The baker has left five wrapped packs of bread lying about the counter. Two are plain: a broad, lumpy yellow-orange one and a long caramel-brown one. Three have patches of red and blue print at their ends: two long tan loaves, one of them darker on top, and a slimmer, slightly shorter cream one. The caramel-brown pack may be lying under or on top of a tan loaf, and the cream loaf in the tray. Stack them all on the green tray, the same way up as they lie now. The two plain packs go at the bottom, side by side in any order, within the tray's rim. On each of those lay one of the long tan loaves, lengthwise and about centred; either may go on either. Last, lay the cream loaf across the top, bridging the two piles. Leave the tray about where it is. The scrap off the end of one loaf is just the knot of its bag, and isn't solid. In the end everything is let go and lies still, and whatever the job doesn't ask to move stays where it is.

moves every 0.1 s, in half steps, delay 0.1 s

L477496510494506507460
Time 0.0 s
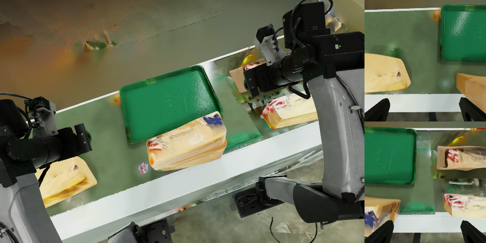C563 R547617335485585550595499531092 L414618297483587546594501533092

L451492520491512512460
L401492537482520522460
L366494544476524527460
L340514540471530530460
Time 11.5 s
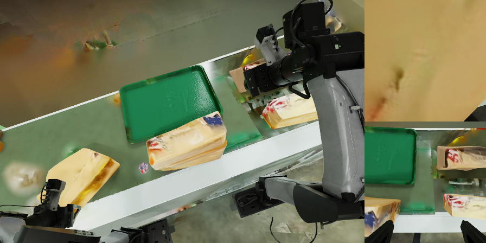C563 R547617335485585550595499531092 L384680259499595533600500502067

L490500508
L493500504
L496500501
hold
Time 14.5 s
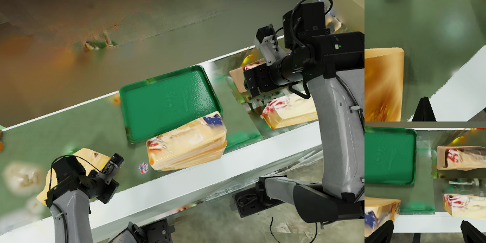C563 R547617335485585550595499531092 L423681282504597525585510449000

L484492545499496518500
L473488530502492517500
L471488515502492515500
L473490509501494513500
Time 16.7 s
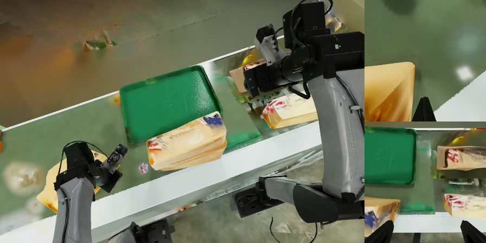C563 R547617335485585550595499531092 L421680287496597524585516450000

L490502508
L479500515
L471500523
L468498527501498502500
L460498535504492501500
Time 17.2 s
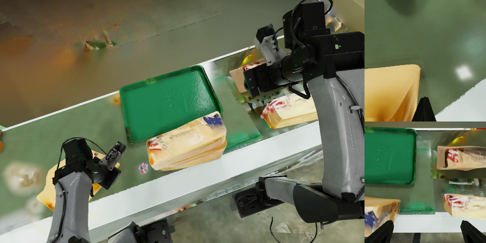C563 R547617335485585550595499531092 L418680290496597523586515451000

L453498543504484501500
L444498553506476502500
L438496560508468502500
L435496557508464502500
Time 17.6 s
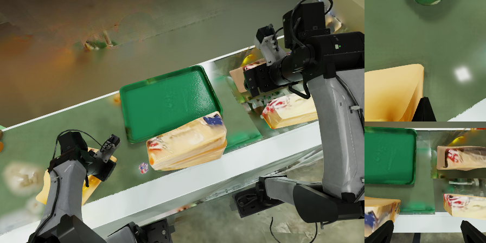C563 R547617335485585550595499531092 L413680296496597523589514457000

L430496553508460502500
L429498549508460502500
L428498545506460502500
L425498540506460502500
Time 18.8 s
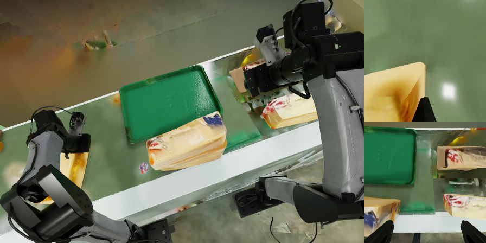C563 R547617335485585550595499531092 L384679317484596525599515506000

L495484497498484501500
L514466485499490498500
L518444480501492498500
L513408476505492495500
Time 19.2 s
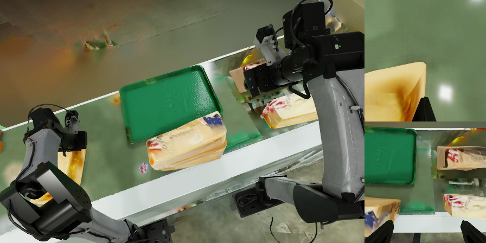C563 R547617335485585550595499531092 L382678317482595524598515514000

L507378473510492492500
L475386454518490488500
L450412433522488479500
L423454411524488471500
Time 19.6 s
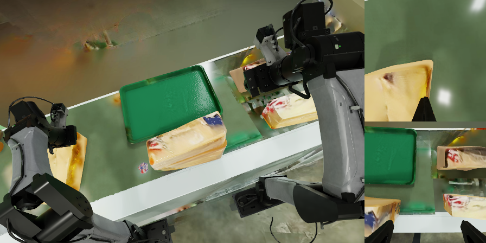C563 R547617335485585550595499531092 L377662316480593530597515521000

L414478411527494468500
L413492425531500469500
L414508435532504467500
L424518444530506467500
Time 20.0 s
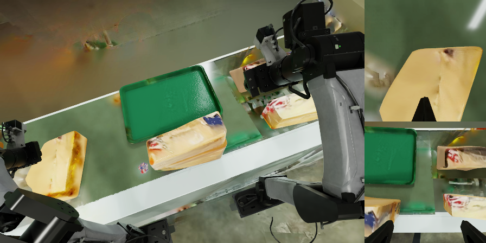C563 R547617335485585550595499531092 L357656300483590540594502535000

L433518449531508469500
L442518455528508472500
L446518456528508474500
L462520465525508476500
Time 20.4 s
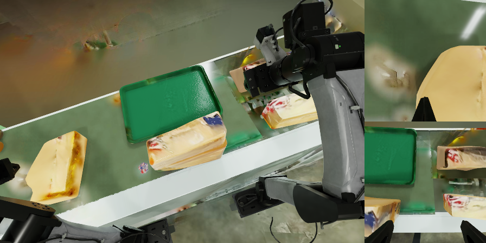C563 R547617335485585550595499531092 L339659290489586550592490539000

L475520470523508477500
L504514486518508480500
L519506499513510483500
L529504506510510484500
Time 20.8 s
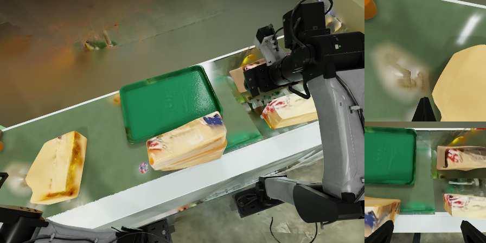C563 R547617335485585550595499531092 L330661284492583555591483539000

L525504507510508486500
L525510507510506486500
L524512504508506488500
L524512504508506488500
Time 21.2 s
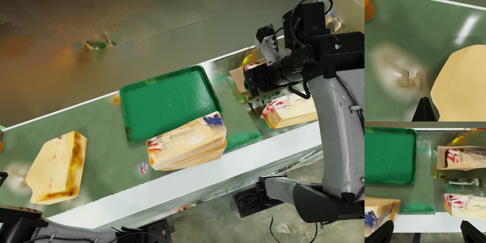C563 R547617335485585550595499531092 L331660285493583556591483537000

L524512504508506488500
L522512504508506488500
L522512504508506488500
L522512504508506488500
L522512504508506488500
L522512504508506488500
L522512504508506488500
L516512502505504489500
L511510499502502492500
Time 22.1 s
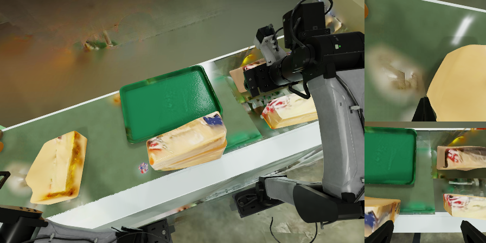C563 R547617335485585550595499531092 L333660286497581558591479535000

L507506498
L505502497
L503502497
L503502497
L503502497
L503502497
L503502497
L503502497
L503502497
R474504495499494502488 L505522505
R448508492499486504488 L509542513
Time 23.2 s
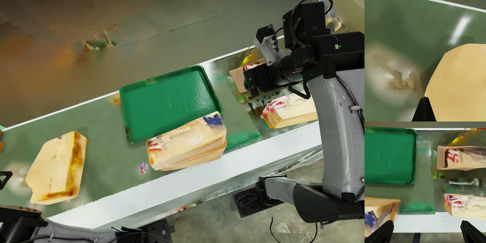C563 R546617335484585550595499532089 L334661286499581559591477534000

R400516479496472507493 L511564522502498499500
R370520469495464509500 L505564528503496505500
R344522458497456512500 L499546533508498510500
R333522453501454513500 L497526534511500513500
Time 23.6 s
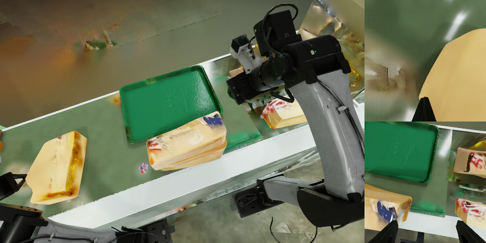C563 R530620331474586543587502549080 L339675286506582557589469534000

R326522453505454514500 L501504527515500514500
R323522456508456517500 L513492522516500510500
R320524462512458516500 L528476518517502507500
R315530462512460516500 L537462518520502503500
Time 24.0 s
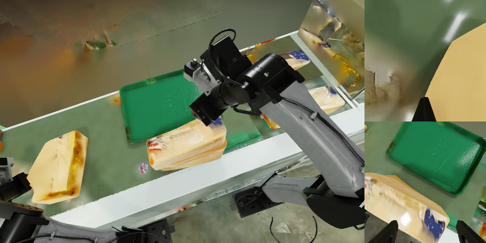C563 R503624320457585532567506574080 L341684288507580560589468533000

R315534462511460511500 L541454517524504502500
R318534461512460509500 L546456514527506501500
R318538461513460506500 L550460514527506499500
R315532462515456504500 L553462510527506499500
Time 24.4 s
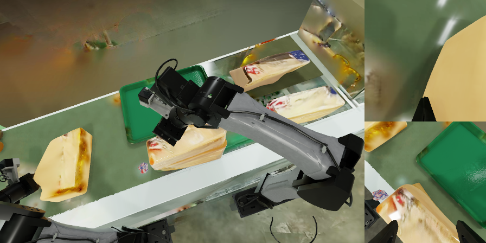C563 R476633310449584519544506590080 L348683289511575566588462529000

R311528463521454506500 L556462509529506500500
R313530464528450505500 L554462508529506500500
R316544461534446505500 L556462507529504502500
R319552457537444508500 L558464507529504502500
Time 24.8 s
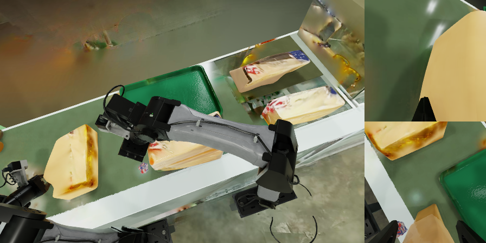C563 R448642301447584510520501598080 L358683290517566573586453522000

R335564459537448510500 L558464507526504503500
R351570460536452512500 L552464508526504503500
R393566475528466512500 L531464508519502507500
R425558486520478510500 L515466506514502508500
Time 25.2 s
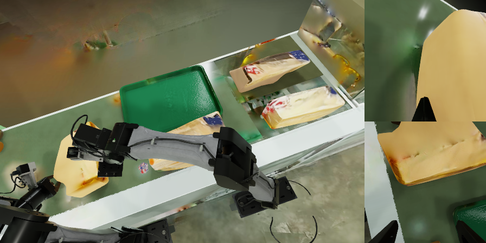C563 R425656293445583506493488599080 L367683290521559578583447517000

R452528501514490510500 L503468505509500511500
R469514506511496507500 L501468504509500511500
R480514505507498504500 L501470504508500510500
R484518504506498502500 L501470502508500510500
